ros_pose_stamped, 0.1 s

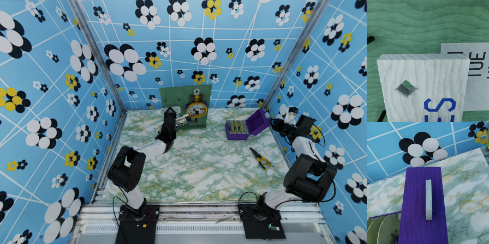R 430 -451 215, 89 15 -44, -4 -92 -39, 25. L 486 152 247, 100 6 -7, -7 -1 -100, 45. Camera -129 66 893, 64 1 -77, 0 -100 -2
right_pose: {position: {x: 0.4303, y: -0.4509, z: 0.2147}, orientation: {x: -0.839, y: 0.121, z: -0.504, w: 0.162}}
right_gripper: {position: 0.0255}
left_pose: {position: {x: 0.4863, y: 0.1521, z: 0.2469}, orientation: {x: -0.535, y: 0.498, z: -0.469, w: 0.497}}
left_gripper: {position: 0.0455}

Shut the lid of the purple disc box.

right_pose: {position: {x: 0.4379, y: -0.4575, z: 0.2173}, orientation: {x: -0.836, y: 0.114, z: -0.515, w: 0.153}}
right_gripper: {position: 0.0253}
left_gripper: {position: 0.0000}
